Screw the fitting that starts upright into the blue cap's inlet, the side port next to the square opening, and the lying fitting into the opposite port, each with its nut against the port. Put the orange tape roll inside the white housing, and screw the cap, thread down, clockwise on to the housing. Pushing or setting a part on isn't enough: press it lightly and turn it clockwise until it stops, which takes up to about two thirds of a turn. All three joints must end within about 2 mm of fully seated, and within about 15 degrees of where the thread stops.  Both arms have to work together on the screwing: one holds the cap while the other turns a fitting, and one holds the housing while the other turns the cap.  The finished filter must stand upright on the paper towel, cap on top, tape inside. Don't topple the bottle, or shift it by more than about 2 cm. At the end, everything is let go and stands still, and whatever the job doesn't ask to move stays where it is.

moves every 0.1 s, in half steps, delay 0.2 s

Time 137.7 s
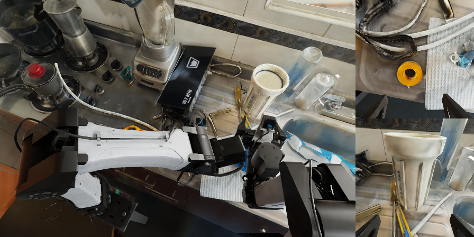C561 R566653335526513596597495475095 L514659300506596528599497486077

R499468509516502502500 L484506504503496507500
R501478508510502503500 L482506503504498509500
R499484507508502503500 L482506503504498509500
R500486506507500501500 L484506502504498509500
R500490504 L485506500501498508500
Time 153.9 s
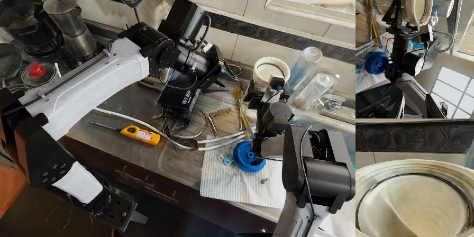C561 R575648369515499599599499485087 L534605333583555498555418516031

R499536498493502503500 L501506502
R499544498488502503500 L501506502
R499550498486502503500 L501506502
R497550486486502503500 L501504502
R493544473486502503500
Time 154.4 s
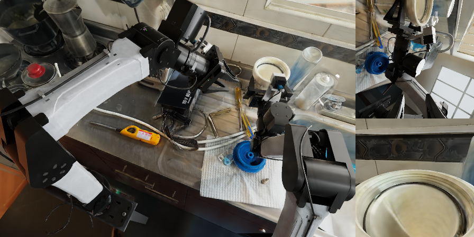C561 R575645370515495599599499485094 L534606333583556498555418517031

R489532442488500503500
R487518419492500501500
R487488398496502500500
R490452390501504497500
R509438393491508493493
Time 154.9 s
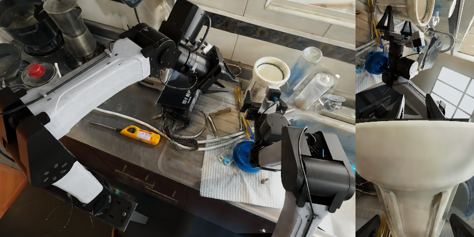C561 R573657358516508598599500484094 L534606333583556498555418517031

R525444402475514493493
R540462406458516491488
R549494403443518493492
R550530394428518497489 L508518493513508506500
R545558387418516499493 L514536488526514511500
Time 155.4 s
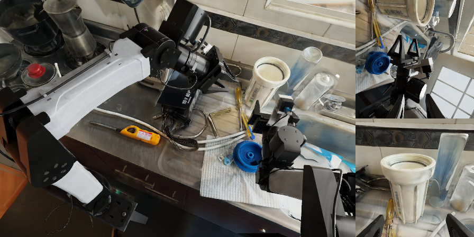C561 R575641342521512597598496480082 L534606333583556498555418517031

R541568382411514504489 L527570476546528523500
R541558382414512507492 L539596469561538529500
R541542382418510510489 L544606469574548533500
R536536375421506513493 L542608475581552534500
R530534371422504516489 L540602482585556535500
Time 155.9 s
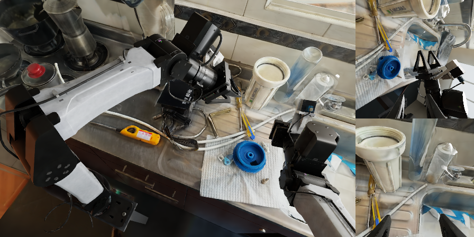C561 R586641323532549581595486471063 L539620327574567497566426488031

R523532370425502522492 L541600484585560535500
R517526370427498527489 L541602484586564536500
R511518373430496530493 L539602484584568537500
R505518379435494533491 L536596488579566535500
R497524385441494535494 L533586491574562533500
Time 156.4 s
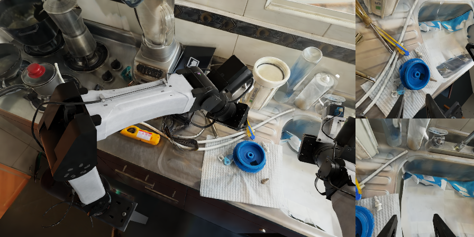C561 R598639304532578554593483469046 L546642319557582504562460433031

R484526403453492532495 L525560498558548526500
R477520423464492528500 L519540503546536518500
R473516448476490521500 L512516508530522510500
R474510467484490515500 L511500511520512503500
R478508477490492513500 L507496508513504499500
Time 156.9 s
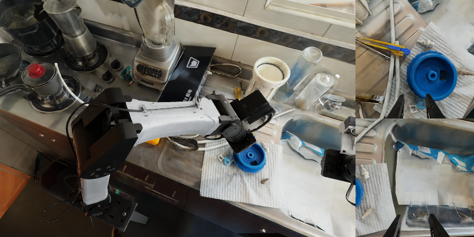C561 R601641290522592533595487472039 L550656315545589513540494409031

R482504481494494511500 L509496505508502499500
R483502485495496509500 L508498503506500500500
R484502487495496509500 L507498501
R487502488496496506500 L506498500
R491500493 L506498500
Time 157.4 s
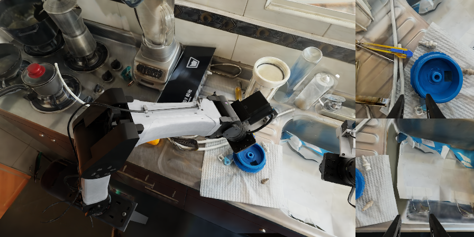C561 R599642288518594530596490474039 L550655317544588516538498407031

R496500495 L504496500
L503496501
L503496501
L503496501
L503496501
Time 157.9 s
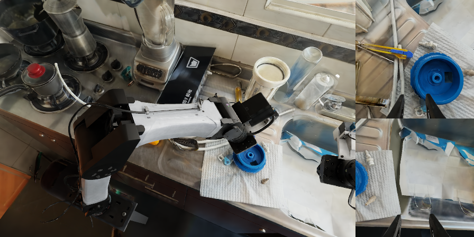C561 R597642287516595529597492476039 L550656316544588517538499407031

L503496501
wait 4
L504512499
L508526499501500497500
L515544500
L517558500502498495500
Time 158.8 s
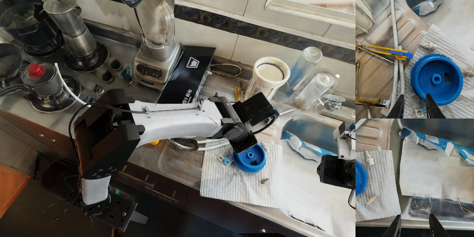C561 R597642287516594529597491476039 L551656317545588517538499407031

L513562501
L512556502
L513538506
L510528504
L505522502
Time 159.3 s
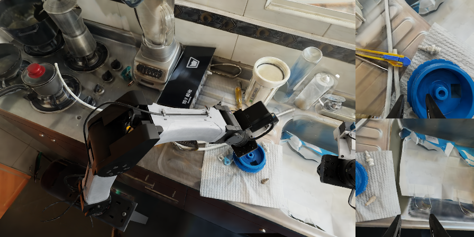C561 R598642287516594529597491476039 L555665317546587518538499407031

L503518501
L500512500500498500488
L497512499501498502488
L497510499501498502493
L497508499
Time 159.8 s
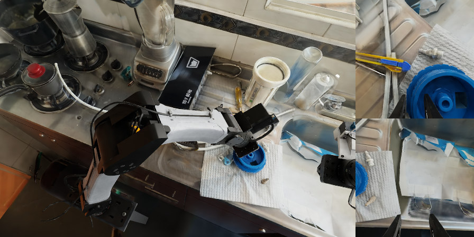C561 R598642287516594529597491476039 L556667318547586519538499407020

L497508499
L497506499
L497506499500500500492
L495506498500500500492
L495508498498500501495
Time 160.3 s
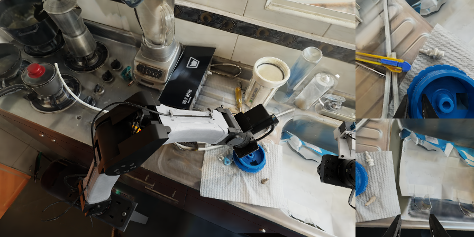C561 R598642287516594529597491476039 L556667318547586519538500408017

L493508499
L495504498
L495504498
L497504499498500501488
L497500499500500500488
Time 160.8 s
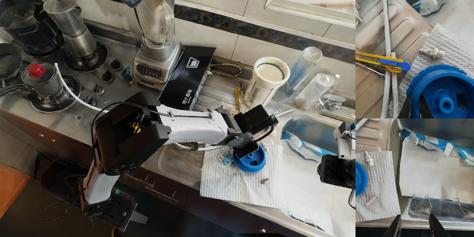C561 R598642287516594529597491476039 L556668318547586519538500408012

L498500501500500500491
L498500501500500500491
L498500501500500500491
L497490503
L494482507
L491452515
L488420518
R487508501496484500500 L477388524494492490491
R477518501490468497500 L476358525490484474491
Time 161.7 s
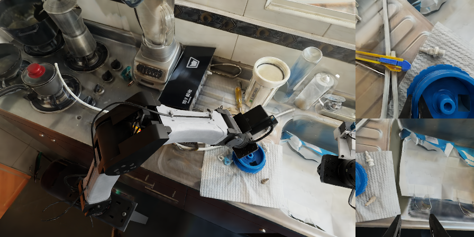C561 R598642287516594529597491476039 L555668318545588518539500408011

R458532502481440495500 L465356514474466441491
R440548501472418494500 L451376501457450416491
R426562498466404496504 L440408490441446403491
R423574490460398497500 L457410496437446392491
R425582485459394499505 L477390501438456383491
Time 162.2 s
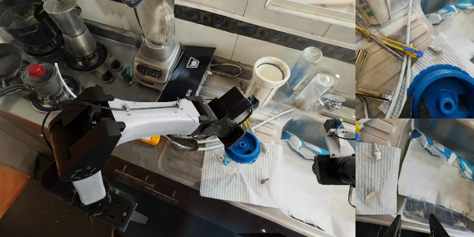C561 R594642289514595529599485502040 L542655320557580517555478419011

R424582483459392499500 L484370502442464377491
R423580481459390499500 L482356503447478379491
R423576481461390500500 L477350501450490382491
R428572477462396502500 L475352497459502394491
R436568474465404503500 L471354492470512404491
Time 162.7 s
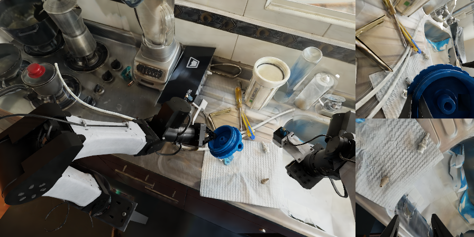C561 R580653292503599515571487569045 L526652319589544515546418468010

R448558472469424504505 L482372488485518424491
R459548469474442504505 L485394484494520442491
R472538468478464505500 L496412484503516460491
R481532469481478506500 L501428487510512470491
R483530468481488506500 L503444492511508480491
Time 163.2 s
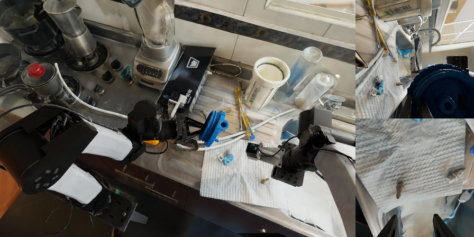C561 R573659293501600507537494593049 L521640320599512511514402487010

R483530468481492506500 L502456495511506485491
R483530468483494505500 L503466497511504489491
R483528468483494505500 L502468499511504489491
R486524471485496506500 L502472499511502491491
R492514480489498504500 L501478502509502494491
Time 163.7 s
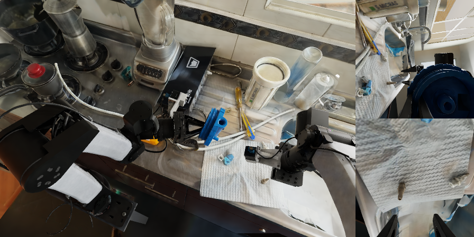C561 R572661292500600503531497595049 L521635318600504508505401486010

R496506489494498502500 L501486502507500495491
R497502493 L501490504
R499500496 L501490504
L501496504
L501498504
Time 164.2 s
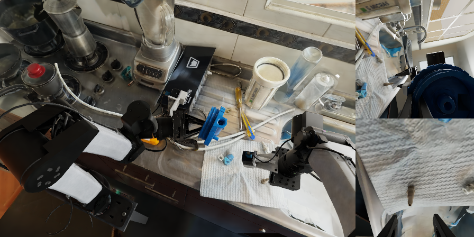C561 R571663289498600498530502596049 L521633318600501507502402483010

L501498504
hold
hold
hold
hold
R496506500
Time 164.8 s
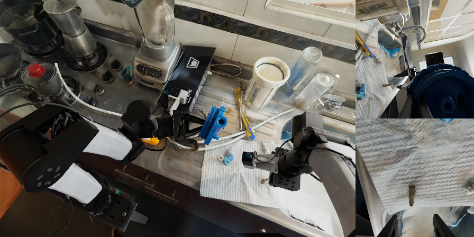C561 R571663289498600498530502596049 L521632318600500507501402482010

R492514497
R490526496500498500500
R489532500503496501500
R494532507504498500496
R498532512506500500500
R500530515506500500495
R500528515506500500500
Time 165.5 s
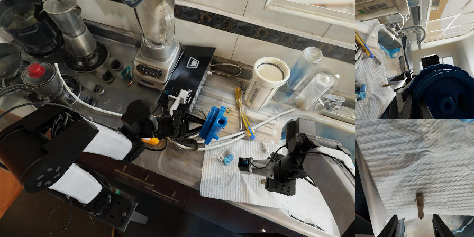C561 R569668286498600496528505596046 L521632318600500507501402482010

R500522515
R499518513
R499510513504500500476
R498508512504500500476
R500504511504500499487
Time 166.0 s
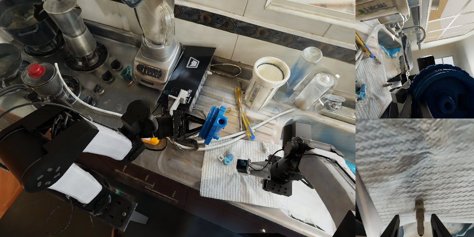C561 R570672287498600497528504596033 L521632318600500507501402482010

R499504509
R499504507
R499504507
R500504504502500499492
R500502504500500500492
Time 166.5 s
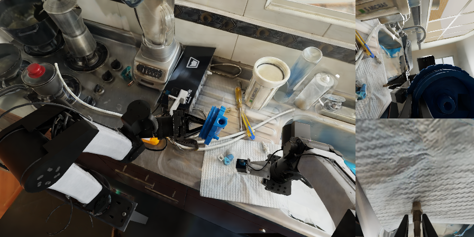C561 R569672287498600498527502596020 L521632318600500507502402482010

R501502502500502500495
hold
hold
hold
R501502502500500500488
R500502500500500500488
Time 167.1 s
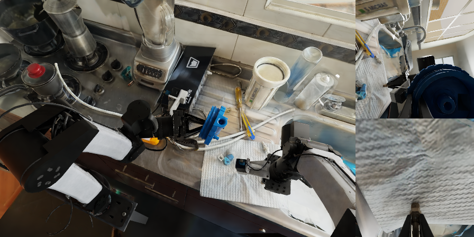C561 R569672288499600498527502596013 L521632318600500507502402482010

R501500502500500500489
R500500500500500500490
R500500500500500500489
R501478502
R500458500
R495418509504496500490
R492382518511490500490
R479352539526474496490
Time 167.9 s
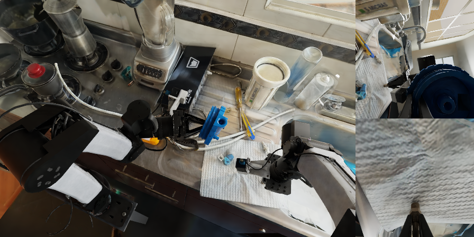C561 R569670288498600497527503596012 L521632318600500507502402482010

R466338548536460494490
R453340554542450492490
R452342556544444491490
R453344560548444489490
R455342564550442486490
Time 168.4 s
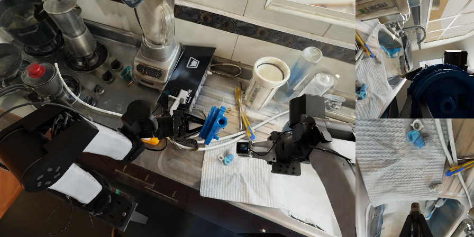C561 R565645300501598517510483598012 L521632318600500507502402482010

R457348560550444486490
R460356557548448485490
R469384541539460489490
R476408527530468490490
R486440514521478494490
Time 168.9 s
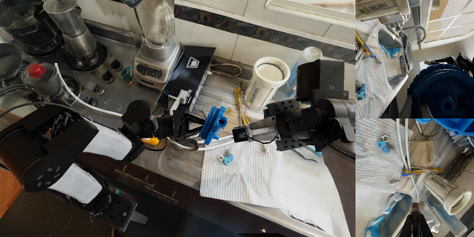C561 R556618315498589545475456586012 L521632318600500507502402482010

R491456506516486496490
R494464502512490497490
R494466502512494497490
R496466501512494497490
R497466503513494499490
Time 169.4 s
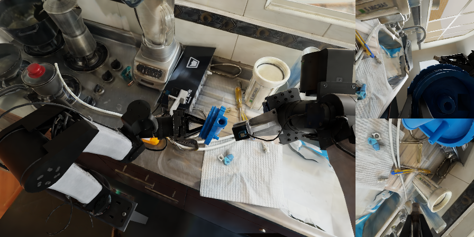C561 R555615317497587549468453582012 L521632318600500507502402482010

R499468503513496499490
R498474501511498500490
R502480499508500499490
R501488502
R501496504
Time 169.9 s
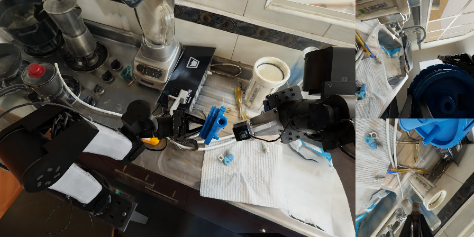C561 R554611317496585552466450579012 L521632318600500507502402482010

hold
hold
hold
hold
R502504499
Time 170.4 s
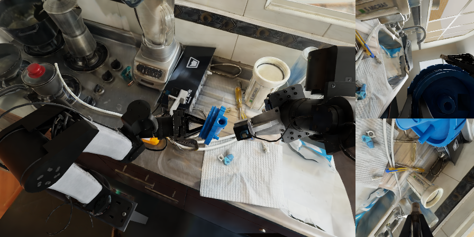C561 R554610317496584554466448579012 L521632318600500507502402482010

R502504499 L518508501
R502504499 L533514502
L561526506498500501491
R502504499 L579530505
R502504499 L592530508501498497491
L591528513501494497491
L583524514503494497491
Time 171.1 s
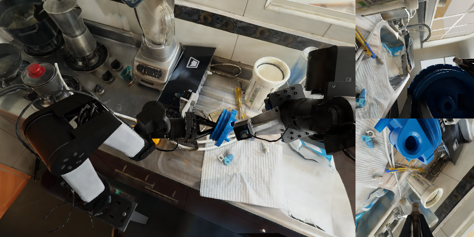C561 R554610317496584554466448579012 L533639319600504504504401485010

L576520512503494497491
L556514510500494496491
L539512506501494497491
L519504503
L509500501
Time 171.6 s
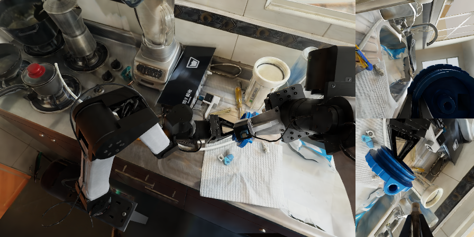C561 R554610317496584554466448579012 L547645321600504506505401484010

L504498499
L505498496
L505500496
L504500494
L502500495
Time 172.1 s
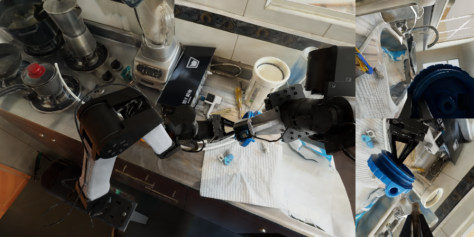C561 R554610317496584554466448579012 L548645321600504508505401484010

L501498497
hold
hold
hold
hold
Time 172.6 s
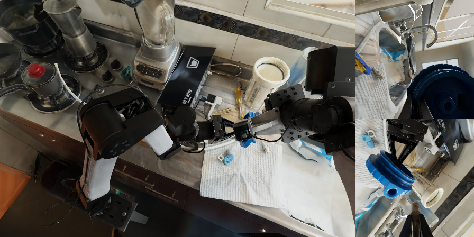C561 R554610317496584553466449579012 L548644321600503507504401483010

hold
R496512491
R494522481
R495524472
R497510471
R497500482509500501490
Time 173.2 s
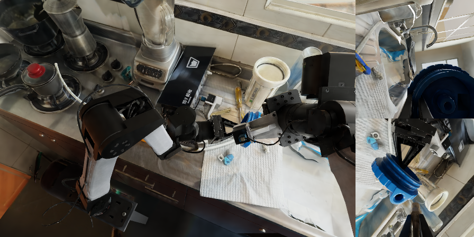C561 R554616314496587550466452581012 L548644321600503507504401484010

R498502490509500501490
R499500498506500500490
R498496501
R499488503506500500490
R499488503506500500490
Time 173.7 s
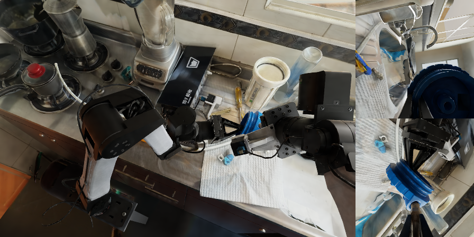C561 R554619311496586551466451580012 L548644321600503508504401484010

R498488501
R498488501
R498490501
R497492499
hold
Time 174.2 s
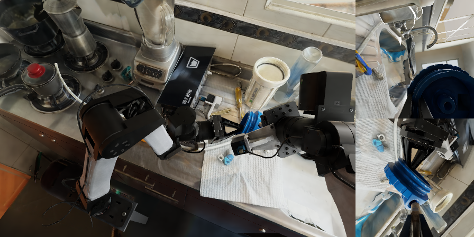C561 R554618312497585552466450579012 L548644321600503508504401484010

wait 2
R500508500
R500516500
R499520498
R500518496
R501512493
